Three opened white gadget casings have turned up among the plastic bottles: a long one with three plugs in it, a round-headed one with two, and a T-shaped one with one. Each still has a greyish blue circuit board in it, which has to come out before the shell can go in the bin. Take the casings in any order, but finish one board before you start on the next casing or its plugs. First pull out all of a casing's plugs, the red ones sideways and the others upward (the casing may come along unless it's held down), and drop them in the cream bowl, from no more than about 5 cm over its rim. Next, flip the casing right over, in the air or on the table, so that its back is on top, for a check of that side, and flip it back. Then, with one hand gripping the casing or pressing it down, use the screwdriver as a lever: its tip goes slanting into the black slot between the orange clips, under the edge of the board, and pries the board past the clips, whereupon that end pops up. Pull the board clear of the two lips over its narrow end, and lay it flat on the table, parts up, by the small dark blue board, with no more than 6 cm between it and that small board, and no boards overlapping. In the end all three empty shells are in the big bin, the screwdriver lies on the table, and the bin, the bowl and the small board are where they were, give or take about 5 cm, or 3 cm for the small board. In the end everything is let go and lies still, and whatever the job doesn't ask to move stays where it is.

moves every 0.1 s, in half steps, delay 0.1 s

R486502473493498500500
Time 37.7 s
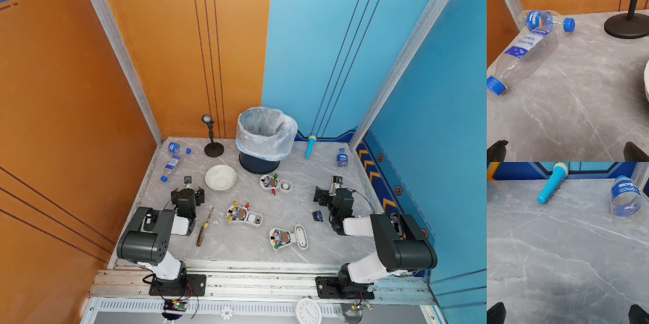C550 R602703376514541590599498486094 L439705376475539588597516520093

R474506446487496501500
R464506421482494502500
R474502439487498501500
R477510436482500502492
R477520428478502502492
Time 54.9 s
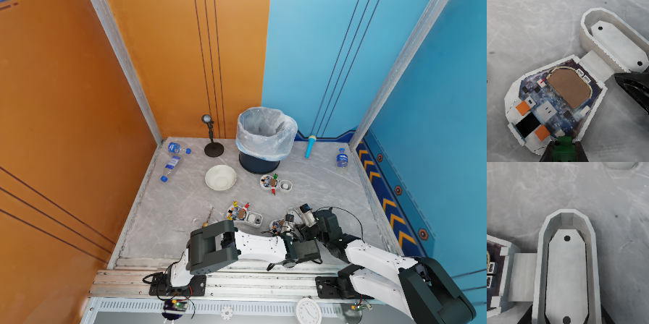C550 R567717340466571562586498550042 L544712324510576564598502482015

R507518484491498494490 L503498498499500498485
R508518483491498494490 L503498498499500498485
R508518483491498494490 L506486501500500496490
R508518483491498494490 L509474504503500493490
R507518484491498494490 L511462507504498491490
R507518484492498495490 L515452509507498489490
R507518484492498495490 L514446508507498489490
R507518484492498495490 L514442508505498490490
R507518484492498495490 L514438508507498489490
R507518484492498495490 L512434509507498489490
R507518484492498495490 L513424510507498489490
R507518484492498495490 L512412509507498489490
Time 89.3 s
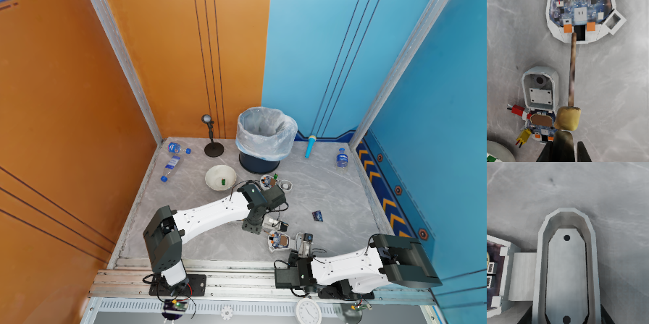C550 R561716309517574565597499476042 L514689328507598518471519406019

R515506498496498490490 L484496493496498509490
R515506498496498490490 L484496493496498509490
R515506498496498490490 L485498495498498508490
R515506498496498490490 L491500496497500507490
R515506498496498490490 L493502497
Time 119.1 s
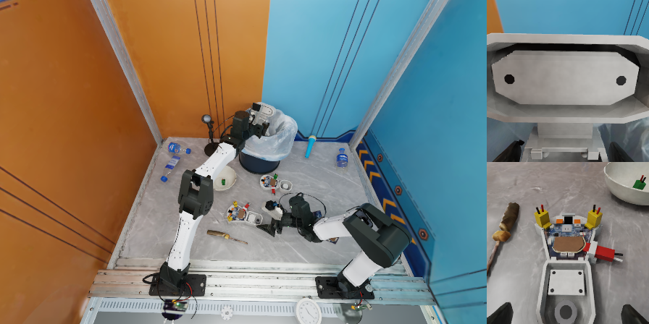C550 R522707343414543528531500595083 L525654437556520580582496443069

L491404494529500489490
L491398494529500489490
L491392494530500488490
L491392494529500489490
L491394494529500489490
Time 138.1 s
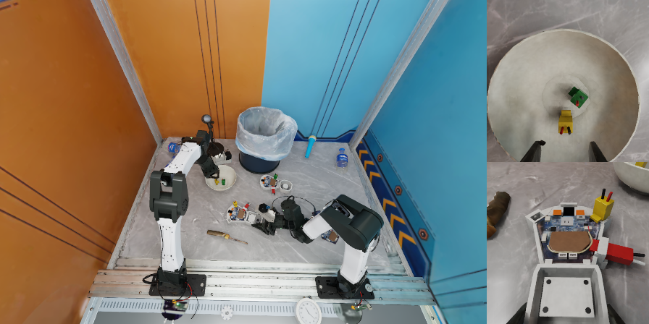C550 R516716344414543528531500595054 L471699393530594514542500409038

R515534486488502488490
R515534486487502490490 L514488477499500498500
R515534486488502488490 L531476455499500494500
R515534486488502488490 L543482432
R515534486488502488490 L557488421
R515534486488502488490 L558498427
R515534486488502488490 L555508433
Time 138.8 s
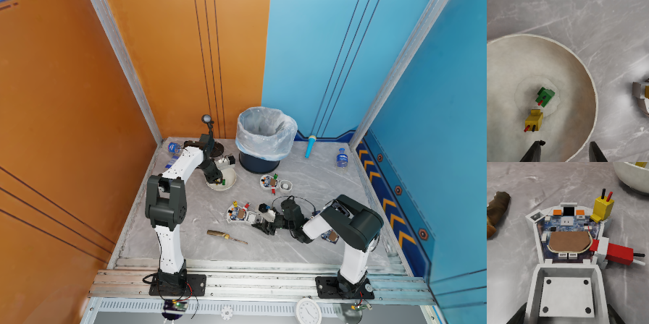C550 R516716344414543528531500595054 L477696382531594512541498409038

R515534486488502488490 L551514438503494498500
R515534486488502488490 L544514442503494498500
R515534486487502490490 L531508462504494500500
R515534486487502490490 L524506474506492501505
R515534486488502488490 L517510478504492502505
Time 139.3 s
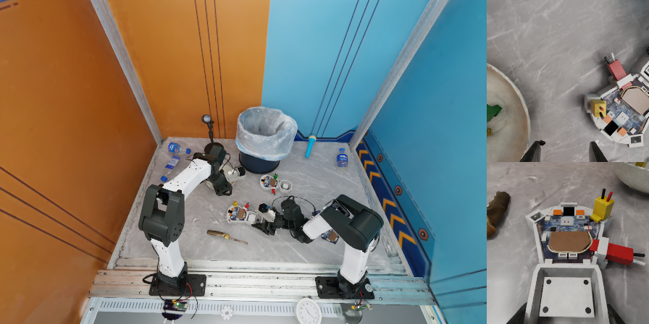C550 R516716344414543528531500595054 L487697369534593512540497408039

R515534486488502488490 L514514473502494503500
R515534486488502488490 L515512474502496503500
R515534486488502488490 L509510480504496502500
R515534486488502488490 L507510484505494504500
R515534486488502488490 L503510486505494504500
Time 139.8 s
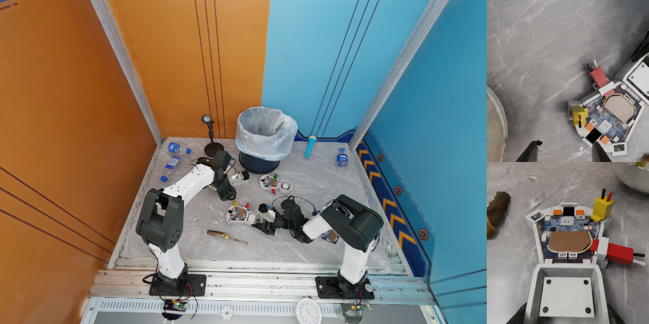C550 R516716344414543528531500595054 L491698364534593512541497409042

R515534486488502488490 L506510487505496504500
R515534486488502488490 L504510488
R515534486487502490490 L503510489
R515534486487502490490 L499508491
R515534486488502488490 L495508496
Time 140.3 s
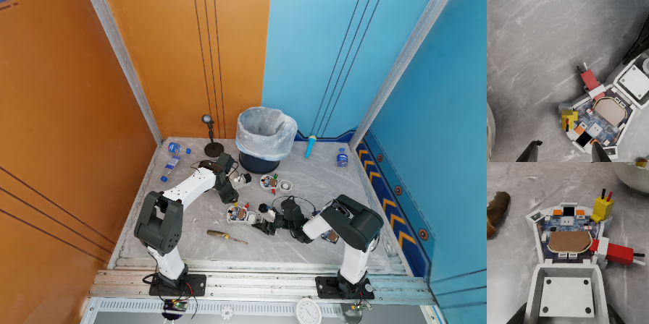C550 R516716344414543528531500595054 L493699361534593513541498409042

R515534486488502488490 L494508499
R515534486488502488490 L494510499
R515534486488502488490 L494510499
R515534486488502488490 L493510497
R515534486488502488490 L494506499
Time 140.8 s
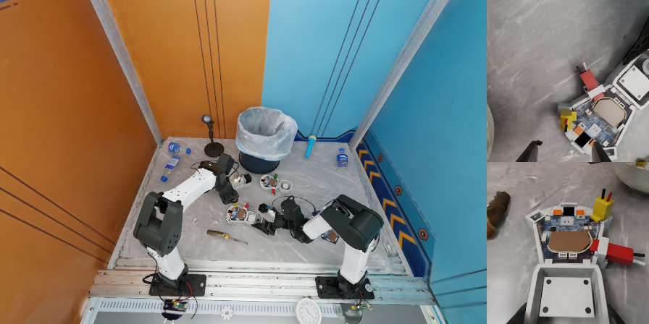C550 R516716344414543528531500595054 L493699361533593514542499409042

R515534486488502488490
R515534486488502488490
R515534486487502490490
R515534486487502490490
R515534486488502488490
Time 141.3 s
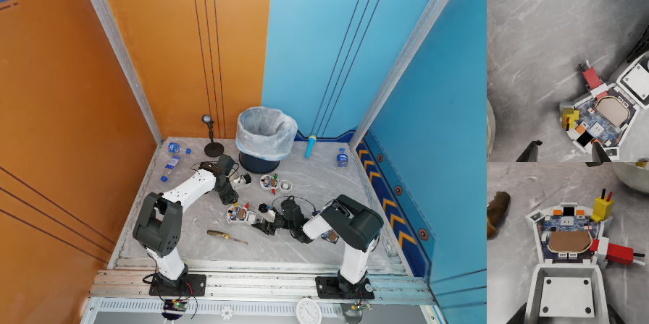C550 R516716344414543528531500595054 L492699361532594515543500410042

R515534486488502488490 L504520500
R515534486488502488490 L509536499
R515534486488502488490 L510544501
R515534486488502488490 L510538505
R515534486488502488490 L508536509
R515534486488502488490 L508540509
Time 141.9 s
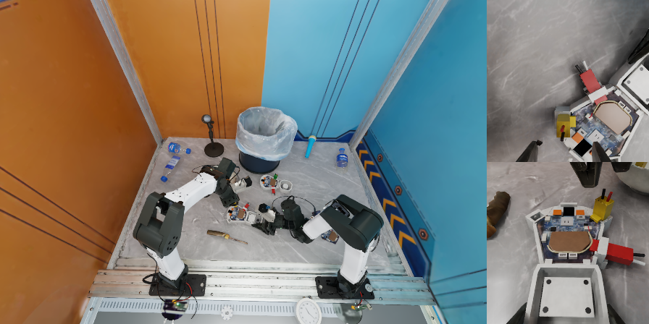C550 R516716344414543528531500595054 L494703360533593516542501409042

R515534486488502488490 L506544506
R515534486487502490490 L505544504
R515534486487502490490 L504540502
R515534486488502488490 L504538502
R515534486488502488490 L504538502
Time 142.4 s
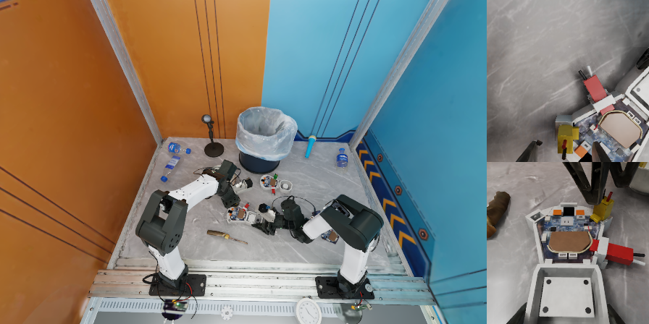C550 R516716344414543528531500595054 L495707361533593517542502409042

R515534486488502488490 L502534503
R515534486488502488490 L501530502
R515534486488502488490 L500526500
R515534486488502488490 L499524498
R515534486488502488490 L498524497
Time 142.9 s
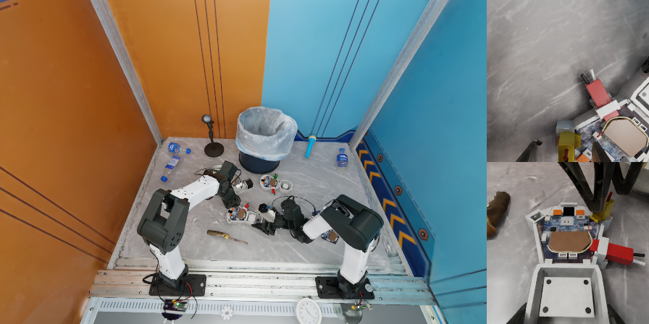C550 R516716344414543528531500595054 L495708362533593518543502410042

R515534486487502490490 L498524497
R515534486487502490490 L499520498
R515534486488502488490 L499512498
R515534486488502488490 L500504500
R515534486488502488490
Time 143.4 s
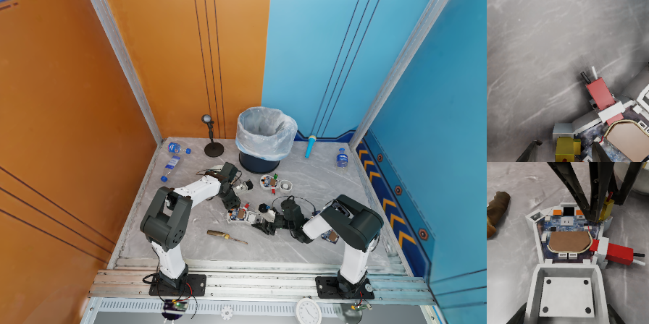C550 R516716344414543528531500595054 L495712361532594515543500409042

R515534486488502488490
R515534486488502488490 L500498500502500499460
R515534486488502488490 L500498500502500499460
R515534486487502490490 L500498500502500499480
R515534486488502488490 L500498500502500499489
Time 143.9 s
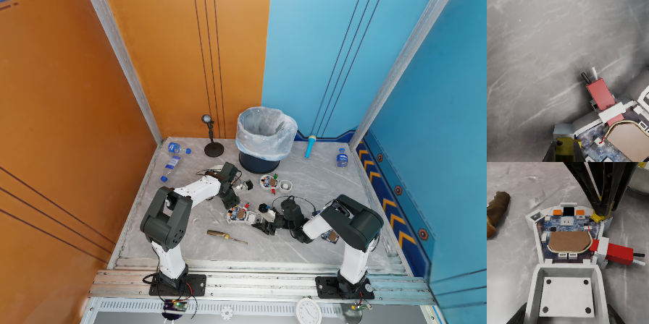C550 R516716344414543528531500595054 L495712362532594515543500409012

R515534486488502488490 L500498500502500499489
R515534486488502488490 L500500500502500499489
R515534486488502488490 L502488503
R515534486488502488490 L507478507504500495490
R515534486488502488490 L509468511506500494490
R515534486487502490490 L511458514507500493490
R515534486487502490490 L511454514507500493490
R515534486488502488490 L511450514507500493490
R515534486488502488490 L511444514507502493490
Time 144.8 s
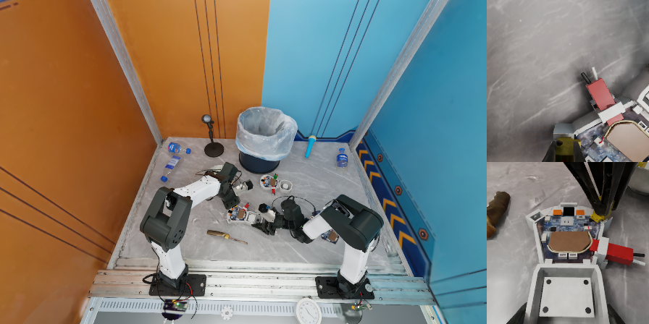C550 R516716344414543528531500595054 L495711361532593515543500410012

R515534486488502488490 L511442514509502492490
R515534486488502488490 L511430514509502492490
R515534486487502490490 L511424514509502492490
R515534486488502488490 L506408529510498489490
R515534486488502488490 L500398538512494488490
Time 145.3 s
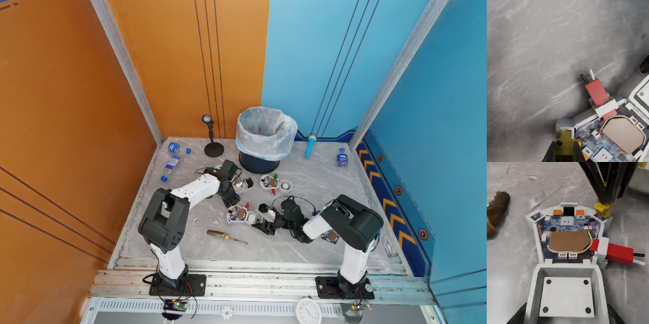C550 R516716344414543528531500595054 L495706362533593517543501410012

R515534486488502488490 L489412554511490484490
R515534486487502490490 L474428568511484479490
R515534486488502488490 L471444572511482479490
R515534486488502488490 L475454578510482478490
R515534486488502488490 L482460586513484476490
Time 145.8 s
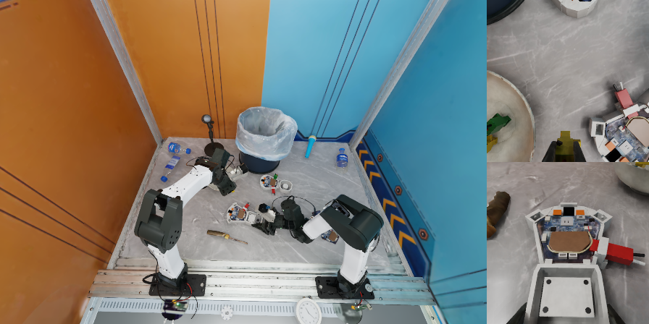C550 R516716344414543528531500595054 L491696373537589526551504414012

R515534486488502488490 L488466587513486476490
R515534486488502488490 L483480590513486476490
R515534486487502490490 L484484597515486474490
R515534486487502490490 L491482581515488479490
R515534486488502488490 L490486583515488479490
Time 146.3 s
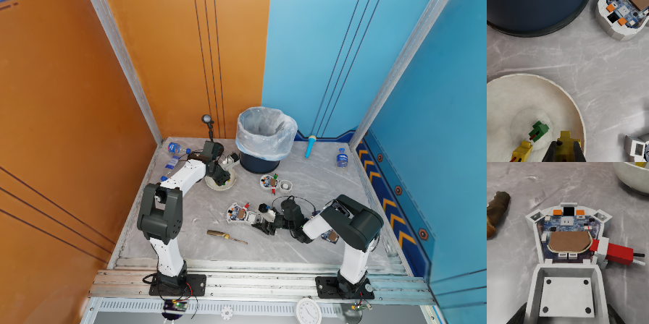C550 R516716344414543528531500595054 L485696387542584535562502421012

R515534486488502488490 L493486580516490481490
R515534486488502488490 L490488583516490481490
R515534486488502488490 L493486565514494484490
R515534486487502490490 L496482559514496484490
R515534486487502490490 L500478554514496484490
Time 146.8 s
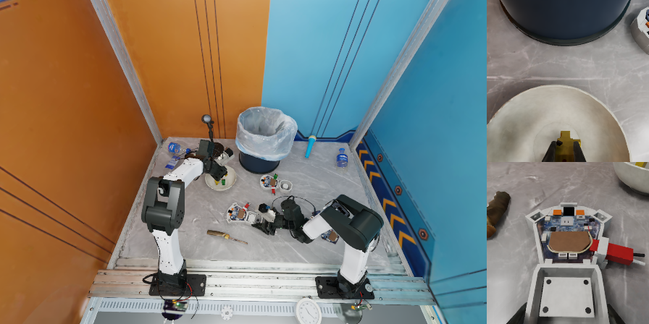C550 R516716344414543528531500595054 L481700397544580541568500426012

R515534486488502488490 L498478555513496487490
R515534486488502488490 L496480551512496488490
R515534486488502488490 L496480547512498488490
R515534486488502488490 L496480543512498488490
R515534486487502490490 L496480543512498488490
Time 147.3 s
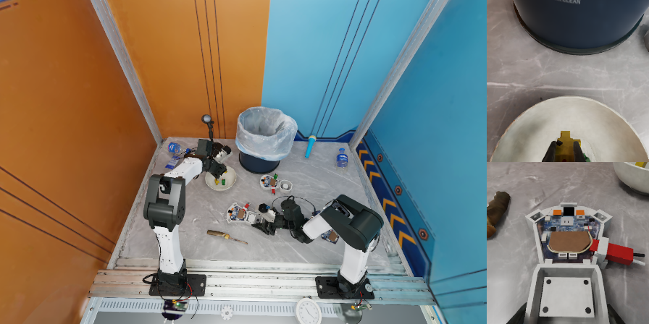C550 R516716344414543528531500595054 L480701402546577545570500429012

R515534486487502490490 L497480542511498491490
R515534486488502488490 L499478540511498491490
R515534486488502488490 L500476535511500491490
R515534486488502488490 L500474531509500492490
R515534486488502488490 L501474528509502492490
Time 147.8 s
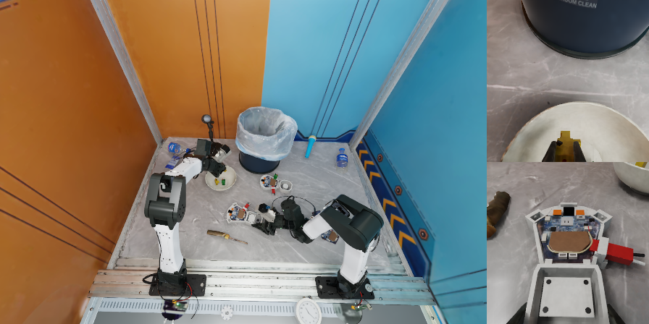C550 R516716344414543528531500595054 L479702405546575547572499430012

R515534486487502490490 L501476525507502493490
R515534486487502490490 L503478524507502493490
R515534486488502488490 L500478523509502495490
R515534486488502488490 L500482519507502496490
R515534486488502488490 L500488512
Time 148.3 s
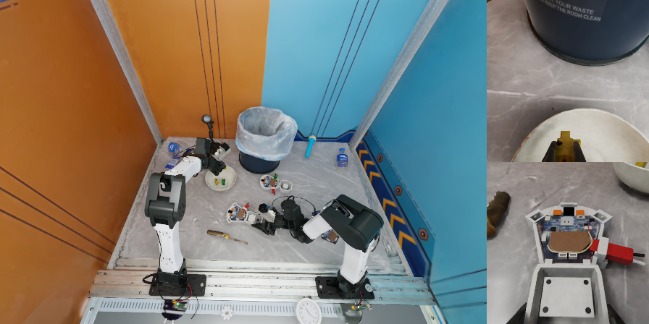C550 R516716344414543528531500595054 L479700407548573548572499430012

R515534486487502490490 L501494506
R515534486487502490490
R515534486488502488490
R515534486488502488490
R515534486488502488490
R515534486487502490490 L501500483
R515534486487502490490 L501500464
R515534486488502488490 L500502465500500500526
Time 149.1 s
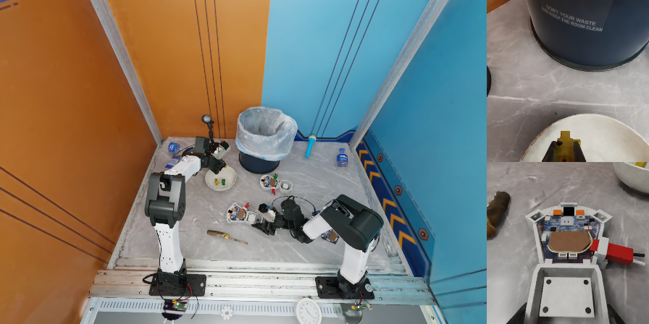C550 R516716344414543528531500595054 L479699408549572549571499430012

R515534486488502488490 L500492469500500500526
R515534486488502488490 L502472487506500499520
R515534486487502490490 L503468489507500500500
R515534486487502490490 L502472487
R515534486488502488490 L503474486
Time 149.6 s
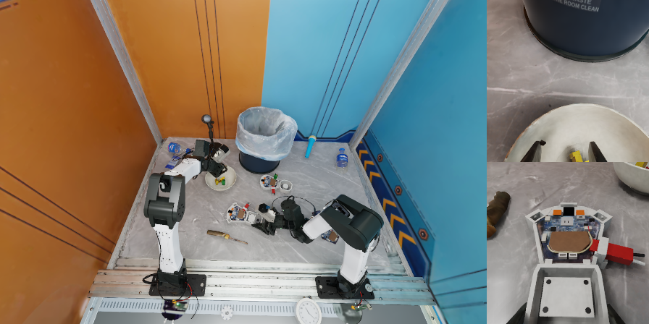C550 R516716344414543528531500595054 L479702405549573548571498430037

R515534486488502488490 L510468475492496510500
R515534486487502490490 L520468464478492518500
R515534486487502490490 L533486442469490526500
R515534486488502488490 L541500430466488528500
R515534486487502490490 L529516426467488527500
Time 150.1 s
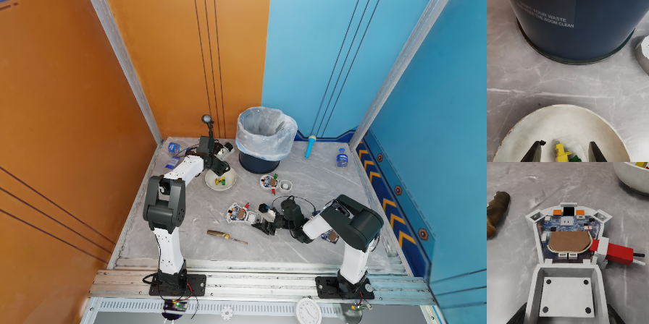C550 R516716344414543528531500595054 L484695400545578544571499430037

R515534486488502488490 L524524424466484528500
R515534486488502488490 L521522426467482530500
R515534486487502490490 L519514435470484528500
R515534486487502490490 L525512430471484529500
R515534486488502488490 L524516429471484529500
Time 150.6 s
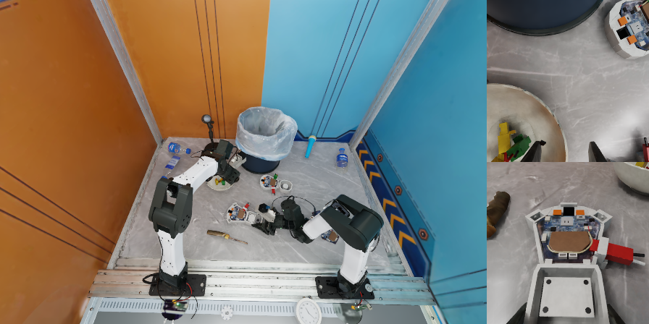C550 R516716344414543528531500595054 L494698386532590531574497433037

R515534486488502488490 L519522432471484529500
R515534486487502490490 L521528426468484532500
R515534486487502490490 L517532428466482533500
R515534486488502488490 L514540431466484533500
R515534486488502488490 L499546444471486529500
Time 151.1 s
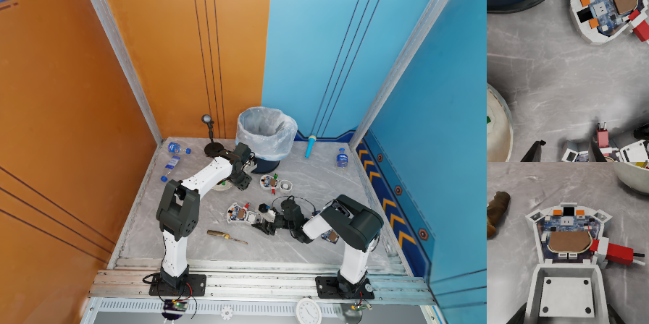C550 R516716344414543528531500595054 L504696375522595521577497436037

R515534486488502488490 L493544450473488528500
R515534486487502490490 L493538458476488526500
R515534486487502490490 L496534463478490525500
R515534486488502488490 L498534462480492524500
R515534486487502490490 L494534464480494524500
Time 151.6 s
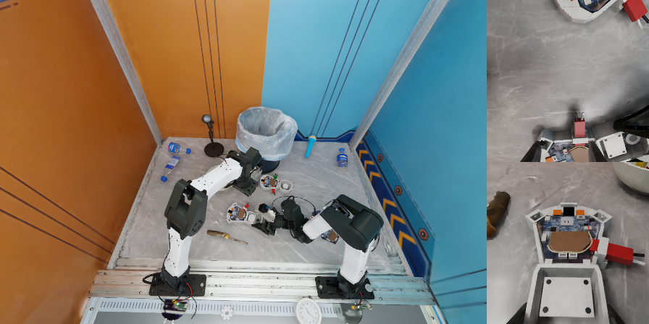C550 R516716344414543528531500595054 L508699368514598512580496440037

R515534486487502490490 L492532467481494523500
R515534486488502488490 L489532471483494522500
R515534486487502490490 L488530472483494522500
R515534486487502490490 L489530471483494522500
R515534486487502490490 L487530475485496521500
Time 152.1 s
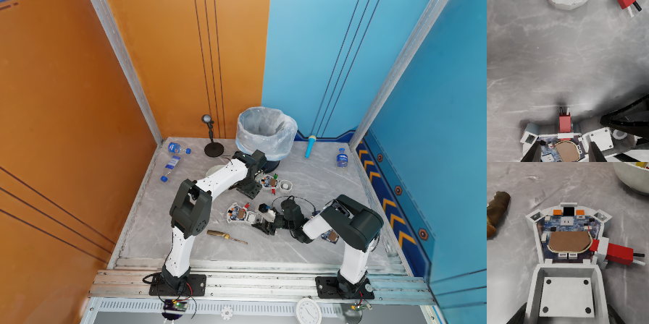C550 R516716344414543528531500595054 L511699364510599507581496441037

R515534486488502488490 L485530479486496520500
R515534486487502490490 L481530484488496519500
R515534486487502490490 L480528486490496518500
R515534486487502490490 L481528488490498518500
R515534486488502488490 L481528488490498518500
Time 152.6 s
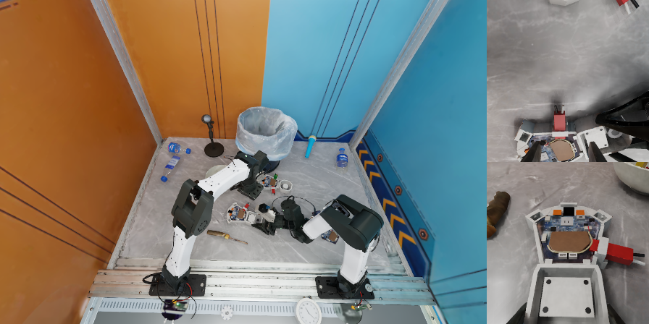C550 R516716344414543528531500595054 L511700363509599505582496442037

R515534486487502490490 L484524489491500515500
R515534486487502490490 L487514490495500510500
R515534486487502490490 L491504494499500506500
R515534486488502488490 L496498498
R515534486487502490490
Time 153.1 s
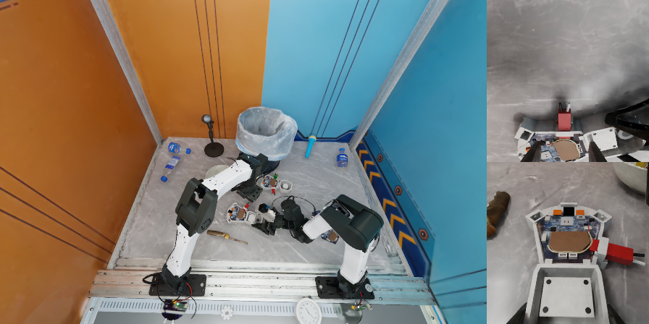C550 R516716344414543528531500595054 L509703361502600501582499443037

R515534486487502490490
R515534486487502490490
R515534486487502490490 L499518498
R515534486488502488490 L499534498
R515534486487502490490 L499546498500500500500
R515534486487502490490 L502538503
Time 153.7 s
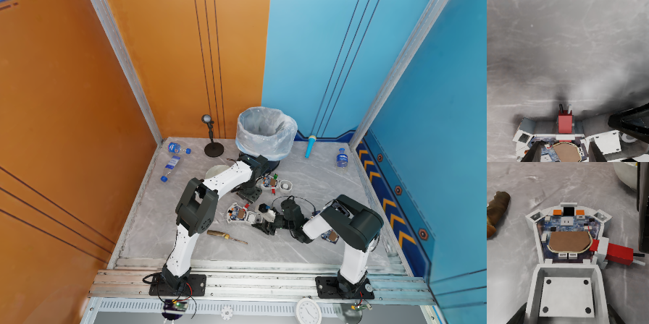C550 R516716344414543528531500595054 L508706361500600500582500443037

R515534486487502490490 L506532506
R515534486487502490490 L506534506
R515534486487502490490 L502536503
R515534486487502490490 L502536503
R515534486487502490490 L502536503
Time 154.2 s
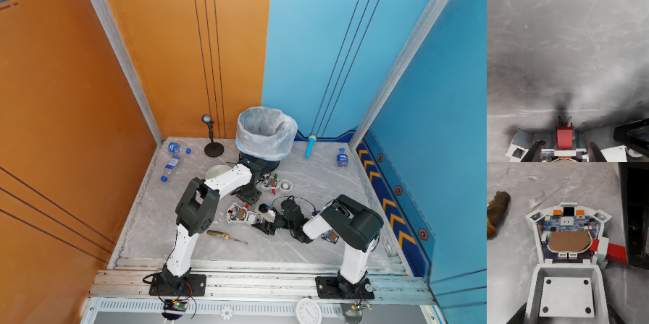C550 R516716344414543528531500595054 L509710361501600502582500443037

R515534486487502490490 L501538502
R515534486487502490490 L501538502
R515534486487502490490 L500534500
R515534486488502488490 L500526500
R515534486487502490490 L500522500
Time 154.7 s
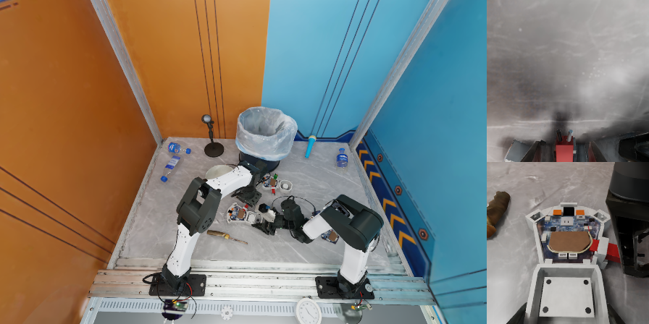C550 R516716344414543528531500595054 L509713361502600502582500443037

R515534486487502490490 L499520498
R515534486487502490490 L499520498
R515534486487502490490 L499520498
R515534486487502490490 L499516498
R515534486487502490490 L499510498
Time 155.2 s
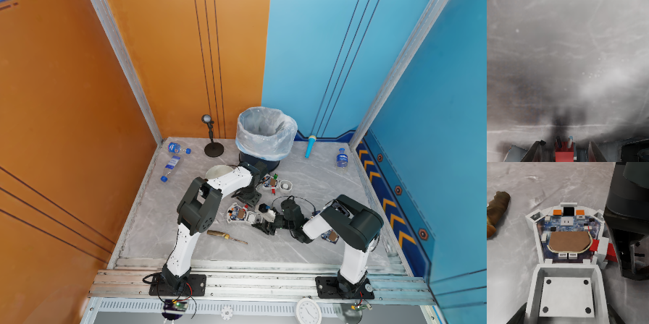C550 R516716344414543528531500595054 L509715361501600502582500443037

R515534486487502490490
R515534486487502490490
R515534486487502490490
R515534486487502490490
R515534486487502490490
R515534486487502490490 L500500500500500500463
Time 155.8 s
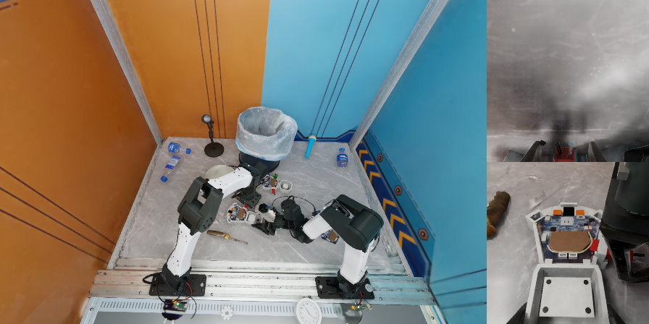C550 R516716344414543528531500595054 L509716361501600501582500443037

R515534486487502490490 L500500500500500500463
R515534486487502490490 L500500500500500500485
R515534486487502490490 L500500500500500500488
R515534486487502490490 L498500501500500500488
R515534486487502490490 L500500500500500500488
R515534486487502490490 L510496517503500498490
R515534486487502490490 L522494531507500496490
R515534486487502490490 L523494533509500495490
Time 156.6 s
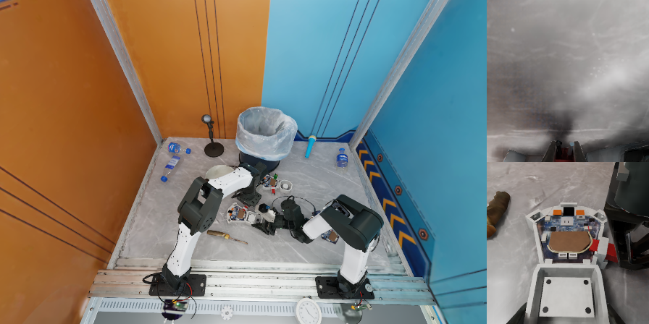C550 R516716344414543528531500595054 L509716361501600501582500443013

R515534486487502490490 L528490542512500493490
R515534486487502490490 L536488551516500488490
R515534486487502490490 L541486559518500487490
R515534486487502490490 L535488549514500489490
R515534486487502490490 L526490538510500494490
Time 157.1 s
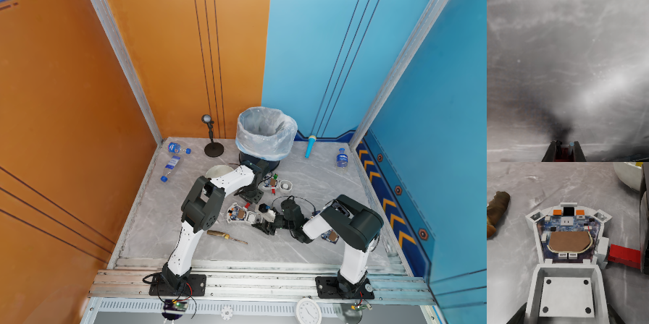C550 R516716344414543528531500595054 L512716366503600504582500443013

R515534486487502490490 L520488532507500496490
R515534486487502490490 L518488529505500497490
R515534486487502490490 L517488527
R515534486487502490490 L512488523
R515534486487502490490 L511488521
